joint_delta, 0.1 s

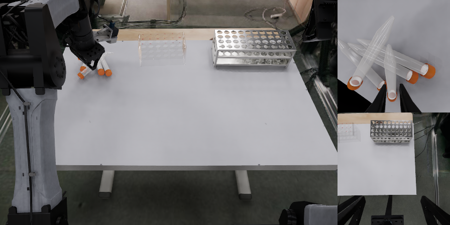R joints -13 76 98 -84 -6 -10, 275 -273 313, 48 -1 -88, -1 -100 0, 95. L joints 1 141 125 -67 -6 44, 506 257 37, 12 11 -99, -67 -72 -16, 23. Camera -60 9 559, 59 0 -81, 0 -100 0

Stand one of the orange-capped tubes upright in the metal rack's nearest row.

L503508483518490490500
